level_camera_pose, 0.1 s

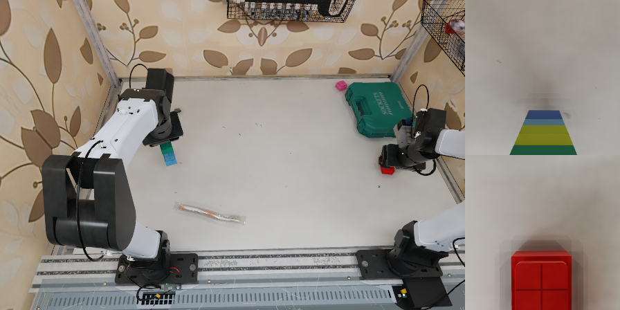R 500 713 484, 7 91 40, 99 -1 -15, 60. L -193 598 490, -15 90 40, 94 0 35, 31. Camera 748, 0 81 58, 100 0 0
R625678371507591540599499485060 L452649373485590540594500535031

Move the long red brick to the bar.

R625681373507591542599499486060 L452649372485590540594500535000
